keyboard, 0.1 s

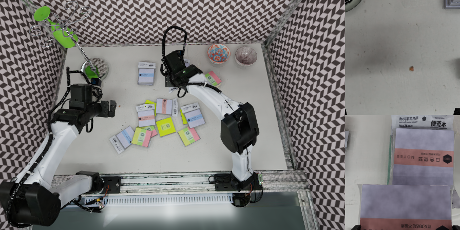R 24 769 451, -3 86 52, 100 2 4, 76. L -297 754 318, 6 83 55, 99 0 -11, 94. Camera 891, 0 94 34, 100 0 0

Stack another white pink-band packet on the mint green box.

R> x10
